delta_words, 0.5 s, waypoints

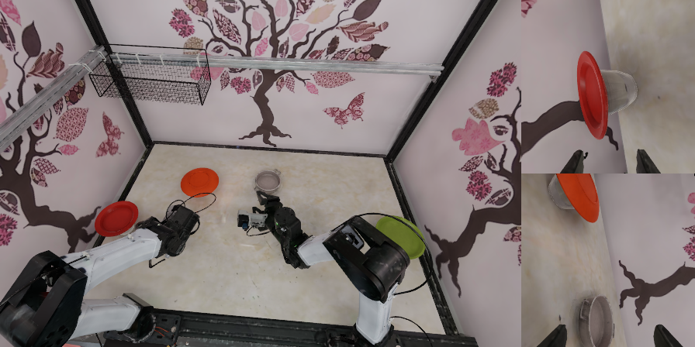R -3 688 459, -51 19 84, 21 -92 33, 67. L -363 698 358, -75 44 49, 40 89 -20, 40. Camera 805, 1 76 65, 100 -1 0

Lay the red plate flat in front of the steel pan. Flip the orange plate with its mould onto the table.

R left 125 down 14 away 29 tipaway 17 ccw 16 tipright 14 close 1 L left 7 up 8 near 10 tipnear 2 ccw 1 tipleft 3 close 1
